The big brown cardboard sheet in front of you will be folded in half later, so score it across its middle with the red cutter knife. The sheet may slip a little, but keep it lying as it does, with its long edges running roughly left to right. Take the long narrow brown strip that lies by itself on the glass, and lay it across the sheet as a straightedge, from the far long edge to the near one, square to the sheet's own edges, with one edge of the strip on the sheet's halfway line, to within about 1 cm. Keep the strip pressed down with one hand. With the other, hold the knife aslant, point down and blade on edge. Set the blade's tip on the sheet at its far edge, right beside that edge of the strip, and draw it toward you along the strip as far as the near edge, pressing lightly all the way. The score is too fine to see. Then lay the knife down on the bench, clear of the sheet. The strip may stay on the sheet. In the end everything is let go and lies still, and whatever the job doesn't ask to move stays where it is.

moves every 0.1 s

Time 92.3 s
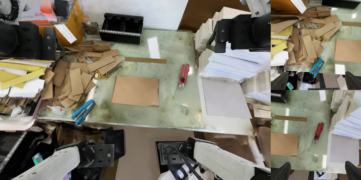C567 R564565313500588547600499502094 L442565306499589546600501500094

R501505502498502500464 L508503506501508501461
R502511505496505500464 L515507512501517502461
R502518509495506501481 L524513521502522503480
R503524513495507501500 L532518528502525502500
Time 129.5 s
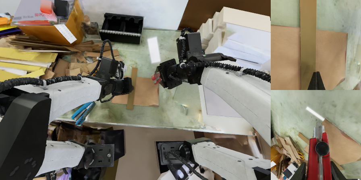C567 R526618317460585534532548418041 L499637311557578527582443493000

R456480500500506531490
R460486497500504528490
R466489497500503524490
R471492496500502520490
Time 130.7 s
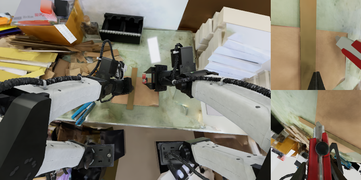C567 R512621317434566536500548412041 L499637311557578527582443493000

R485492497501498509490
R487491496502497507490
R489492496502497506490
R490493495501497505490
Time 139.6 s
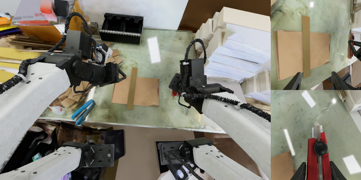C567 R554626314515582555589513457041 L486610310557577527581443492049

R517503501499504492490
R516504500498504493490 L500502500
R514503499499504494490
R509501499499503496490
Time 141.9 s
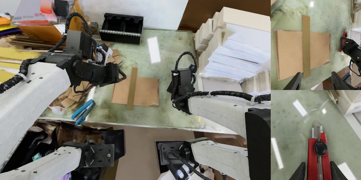C567 R560639317532574558588500452056 L486610310557577527581443492049

R496502492496498499527
R497500488494498499500
R499493485493498498500
R500485484492499498500
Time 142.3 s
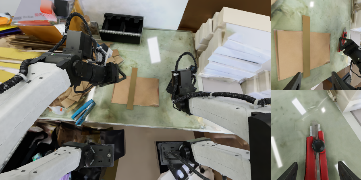C567 R560639315533576556588498452070 L486610310557577527581443492049

R498466495497499499500
R497452505502499500500
R498445504
R500445497
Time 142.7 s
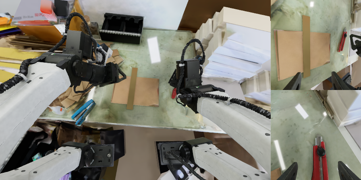C567 R560623319532572562588502452070 L486610310557577527581443492049

R500467490494499499500
R500488486492499499500
R500504484491499499500
R500506487493499499500
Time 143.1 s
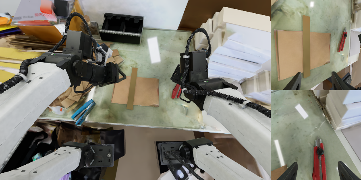C567 R560617319532573560588501452070 L486610310557578527582443492049

R499502491496499499500
R499500493497499499500
R498499495
R499498497
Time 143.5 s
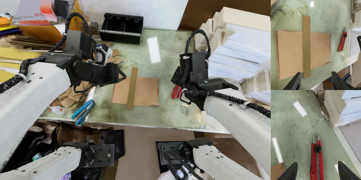C567 R560618317533575557588499452070 L486610310557578527582443492049

R499497499
R499497501
R499497502
R499498502
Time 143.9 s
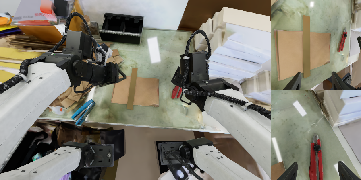C567 R560617316533575557588498452070 L486610310557578527582443492049

R499498502
R499498502
R499498502
R499498502
R499499502
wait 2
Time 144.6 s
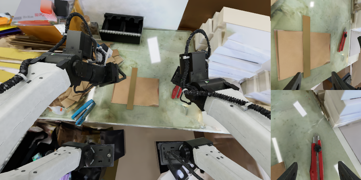C567 R560617316533575558588498452070 L486610310557578527582443492049

hold
hold
hold
hold
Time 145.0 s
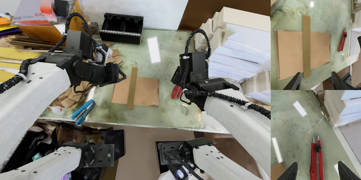C567 R560617316533575558588498452070 L486610310557578527582443492050

hold
hold
hold
hold
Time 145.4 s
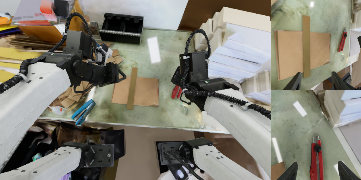C567 R560617316533575558588498452070 L486610310557578527582443492050

hold
hold
hold
hold
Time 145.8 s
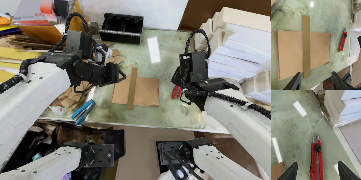C567 R560617316533575558588498452070 L486610310557578527582443492050

done
